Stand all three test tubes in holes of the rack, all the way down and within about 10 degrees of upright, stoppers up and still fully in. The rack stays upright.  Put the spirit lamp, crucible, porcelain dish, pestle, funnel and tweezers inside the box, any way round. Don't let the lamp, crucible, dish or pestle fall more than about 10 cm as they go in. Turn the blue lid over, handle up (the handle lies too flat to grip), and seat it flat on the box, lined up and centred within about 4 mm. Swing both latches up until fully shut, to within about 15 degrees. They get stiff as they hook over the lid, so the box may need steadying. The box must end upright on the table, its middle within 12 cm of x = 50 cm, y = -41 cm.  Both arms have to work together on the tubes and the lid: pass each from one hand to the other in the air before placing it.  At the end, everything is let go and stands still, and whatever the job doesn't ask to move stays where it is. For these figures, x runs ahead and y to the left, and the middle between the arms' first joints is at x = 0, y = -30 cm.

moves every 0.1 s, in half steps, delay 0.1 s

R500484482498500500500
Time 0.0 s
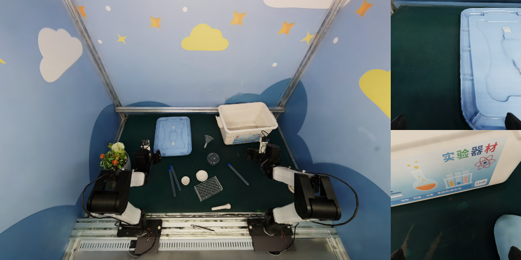C551 R594706374499558582599509495096 L435707375491548587599501510096

R497468464496502501500
R471438445488504502460
R446420436480506503460
R402438462468508504460
R384458494460516505477
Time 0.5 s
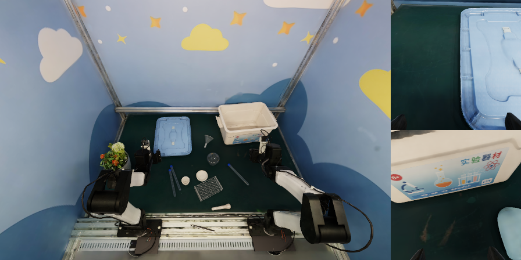C551 R587695368497560580599509497052 L435707375491548587599501510096

R379486515454522504486
R386504521452526500500
R394502523455530498500
R394492525461528497500
R391488528463528497500
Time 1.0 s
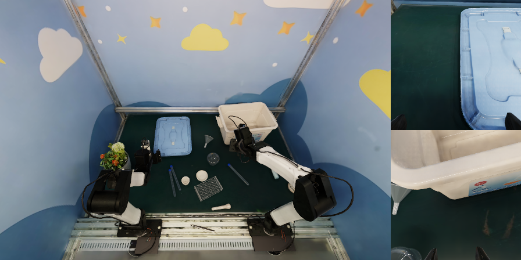C551 R556689376496577564599511492034 L435707375491548587599501510096

R390490526461526497500
R395514529459524495500
R403538528455522494500
R427574525459520491500
R444598521463516491500
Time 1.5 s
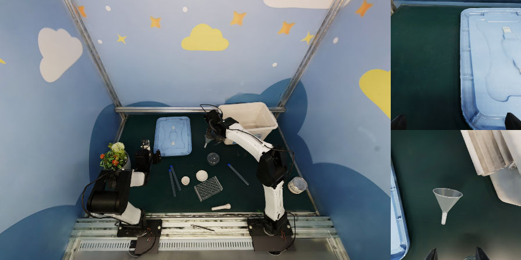C551 R528689389500587549597512480034 L435707375491548587599501510096

R469600508467512492500
R481588506475508495500
R490560499481504496500
R494540499488504498500
R500518498492502497500
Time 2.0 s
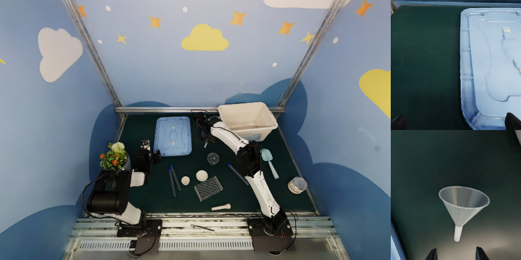C551 R520706395504593536596506473034 L435707375491548587599501510096

R503510494494502497500
R507506489494502497500
R507506491494502497500
R507506491494502497500
R507506491494502497500
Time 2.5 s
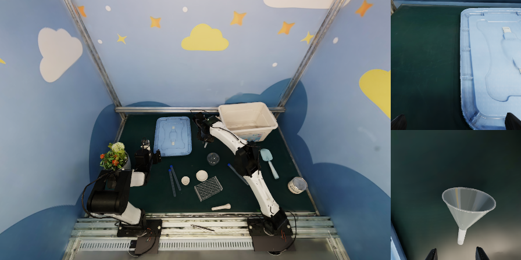C551 R520707395504594535596506472034 L435707375491548587599501510096

R507508491494502497500
R505508493
R503506496
hold
hold
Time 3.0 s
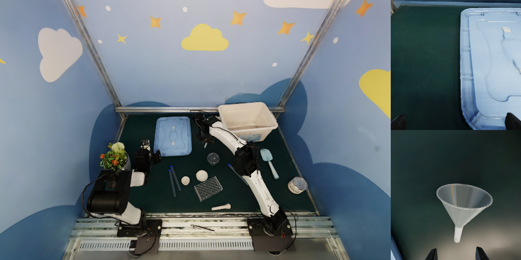C551 R520708394506594532596504472034 L435707375491548587599501510096

hold
hold
R501520504502498502500
R501542508504496503500
R501560506504496503500
R495548511507496505500
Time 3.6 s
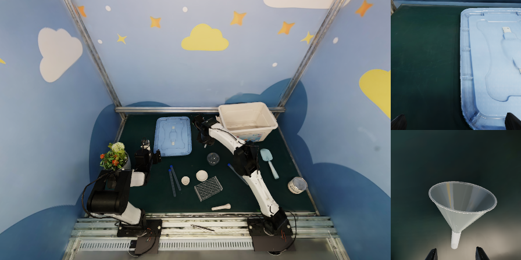C551 R521715393507595530596501472034 L435707375491548587599501510096

R489512522513496508500
R489498524515496508500
R494498517511496507500
R497496510509498505500
R497496508506498503500
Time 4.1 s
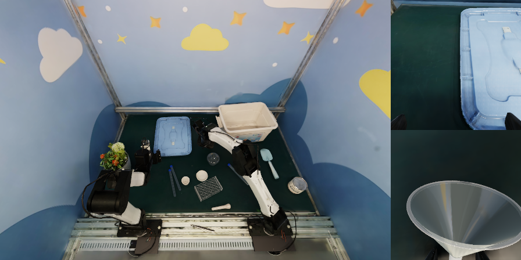C551 R520722394505595532596504472034 L435707375491548587599501510096

R499496506
R501496504
R502496502
R502496502
R502496502
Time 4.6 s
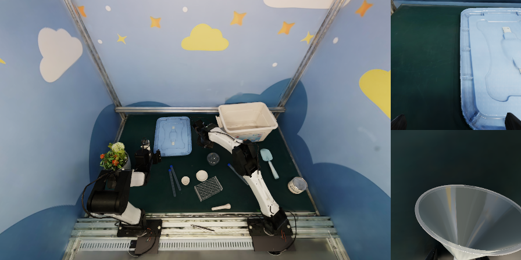C551 R520722395504594533596505472034 L435707375491548587599501510096

R502496502
R502496500
R502496500
R502496502
hold
hold
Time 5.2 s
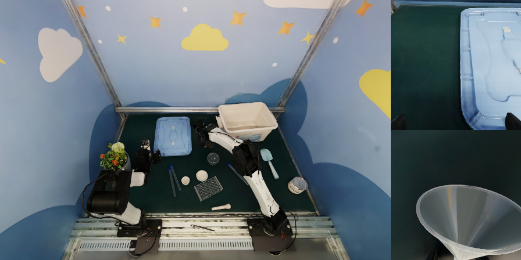C551 R520722395504594534596506473034 L435707375491548587599501510096

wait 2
R498498498
R498498496
R498498496
R498498498500500500495
R500498498500500500495
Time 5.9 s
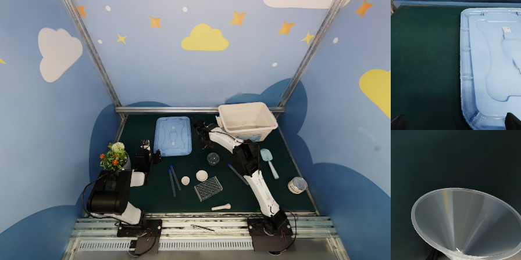C551 R521722395504594534596506473033 L435707375491548587599501510096

R500498500500500500490
R500498500500500500490
R500498500500500500490
R500498500500500500490
R500498500500500500491
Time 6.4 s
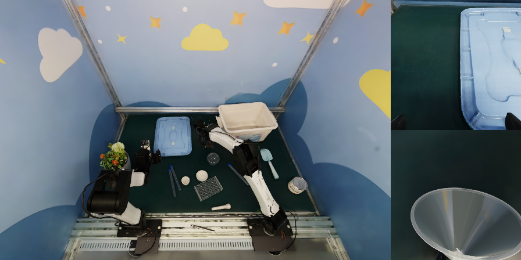C551 R521722395504594534596506473017 L435707375491548587599501510096

R500498500500500500493
R500498500500500500494
R500498500500500500494
R500498500500500500495
R500498500500500500505
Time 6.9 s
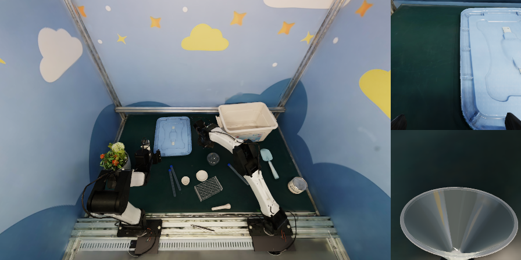C551 R521722395504594534596506473011 L435707375491548587599501510096

R494470499504500503500
R489442495509498505500
R483392492515498510500
R473346491524496515500
R477318493531494520500
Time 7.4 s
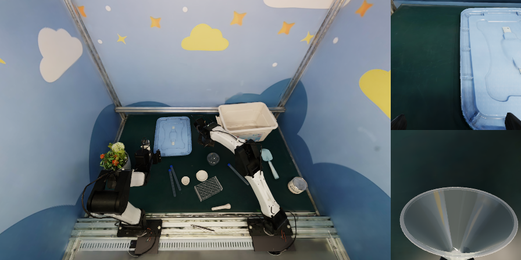C551 R520715395502593536596508473011 L435707375491548587599501510096

R485312496533494522500
R523328509533494518500
R551346524532492512500
R588384541524486499500
R618406560519484490500
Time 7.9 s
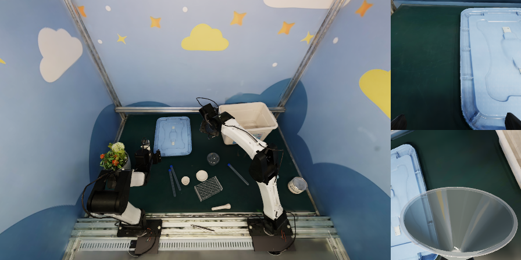C551 R522679395489583554595525481011 L435707375491548587599501510096

R636436570516482484500
R638448569516480482500
R636452568516476482500
R634450568518476484500
R630460572520474483500
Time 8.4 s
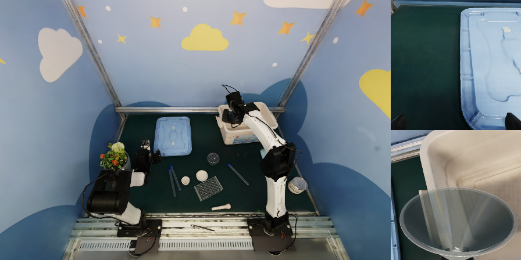C551 R554671407495582558598516486011 L435707375491548587599501510096

R628478574522472483500
R602534570508474485500
R575584565495478489500
R531642555481482494500
R497680543473484497500
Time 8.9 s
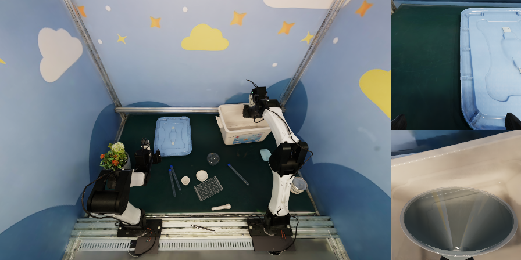C551 R581674417499581559600506494011 L435707375491548587599501510096

R483684528472488500500
R485680524474492501500
R487658522480494501500
R488642520482496500500
R490606517488498502500
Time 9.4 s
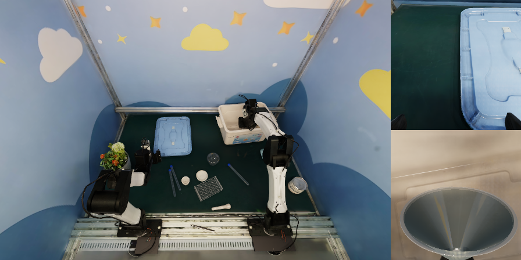C551 R581705419498592540600504497011 L435707375491548587599501510096

R490578517494498503500
R489550522500498502500
R489534524
R491528521
R490528519
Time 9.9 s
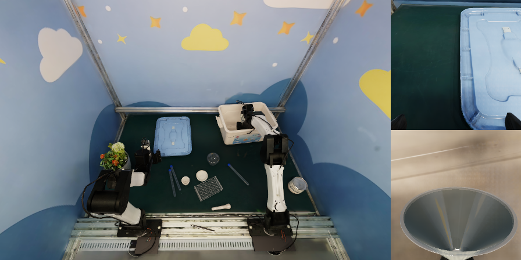C551 R581715418498594535600503497011 L435707375491548587599501510096

R490530517
R490530515
R490530515
R490530515
R492524513
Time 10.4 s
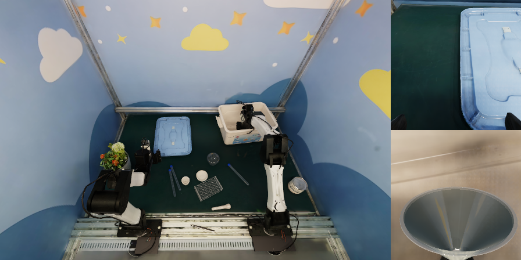C551 R581717419498593535600503497011 L435707375491548587599501510096

R491510509
R493496509
R493488507
R497490504
hold
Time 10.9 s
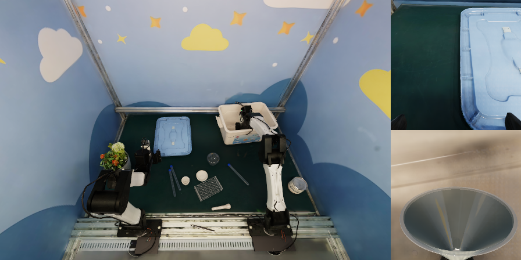C551 R580719421497593536600504498011 L435707375491548587599501510096

hold
hold
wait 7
R502500498498500500516
R502500498498500500516
R502498498498500500511
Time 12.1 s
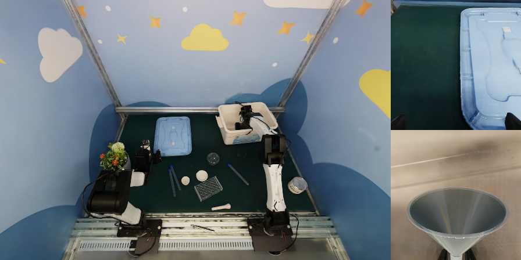C551 R580719421497593536600504498020 L435707375491548587599501510096

hold
R502504498
R502504500
R500476502504500499500
R500448502508500501500
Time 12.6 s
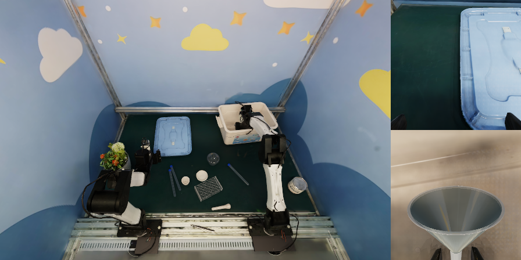C551 R580718421496593536600504498026 L435707375491548587599501510096

R502398500514500502500
R502346500522500501500
R502296500532500502500
R504268498539500503500
R508292481534488496522
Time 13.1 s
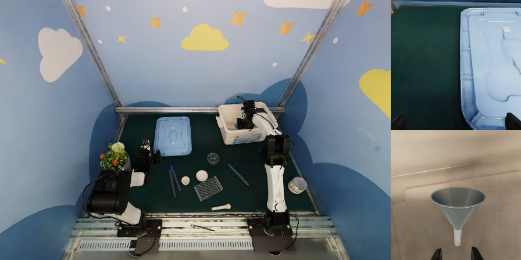C551 R580703420496591542600505499026 L435707375491548587599501510096

R511332462525476489522
R512388452511454476512
R512426452504436465500
R516444450499424458500
R516446448498418454500
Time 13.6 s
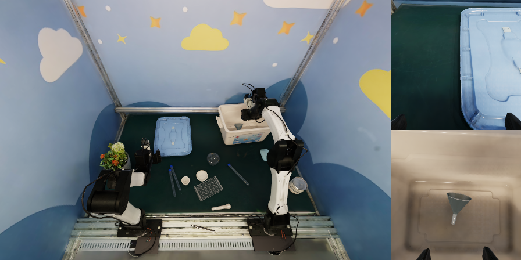C551 R581677415493586551597495522047 L435707375491548587599501510096

R515438442500414452500
R514434436500412452500
R515436430500410452500
R517436429500410452500
R517442429500410452500
